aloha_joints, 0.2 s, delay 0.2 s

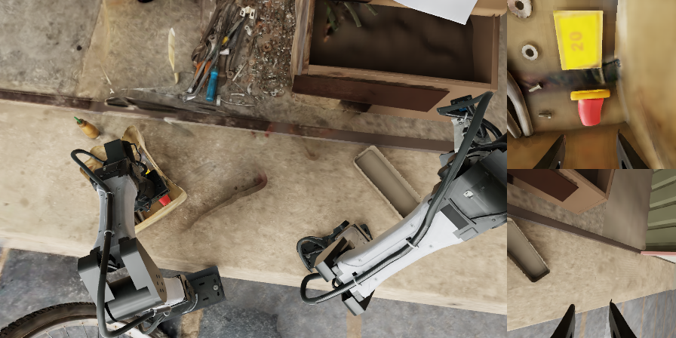R joints -69 65 108 -88 1 -63, 73 -425 395, 24 -66 -71, -20 -75 63, 30. L joints 3 94 60 -56 8 -15, 279 213 58, 3 -13 -99, 30 -94 13, 46. Camera 16 20 972, 27 -9 -96, -31 -95 0
[0.054, 1.637, 1.053, -0.973, 0.138, -0.254, 0.50, -1.209, 1.140, 1.883, -1.542, 0.024, -1.096, 0.32]

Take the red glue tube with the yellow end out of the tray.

[0.054, 1.637, 1.053, -0.973, 0.138, -0.254, 0.49, -1.209, 1.139, 1.889, -1.541, 0.023, -1.085, 0.32]
